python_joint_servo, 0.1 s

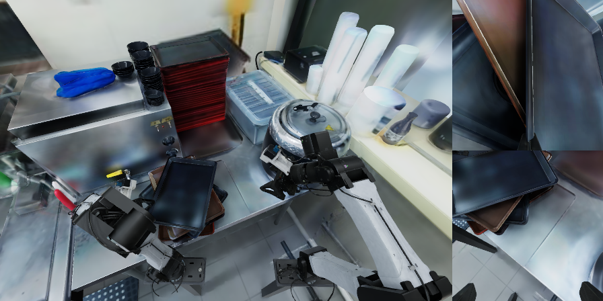R joints 16 63 75 -69 -30 -37, 219 -80 293, 32 62 -72, 89 -46 -1, 86. L joints 63 94 51 -66 54 62, 214 348 107, 63 -54 -56, -9 -77 63, 2. Camera -122 64 829, 65 -1 -76, 1 -100 2
right.servo_j([0.277, 1.107, 1.317, -1.197, -0.528, -0.649])
right.gripper.move(0.086)
left.servo_j([1.097, 1.638, 0.889, -1.147, 0.937, 1.091])
left.gripper.move(0.002)

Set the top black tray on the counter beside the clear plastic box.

right.gripper.move(0.087)
left.servo_j([1.099, 1.592, 0.881, -1.200, 0.959, 1.064])
left.gripper.move(0.000)
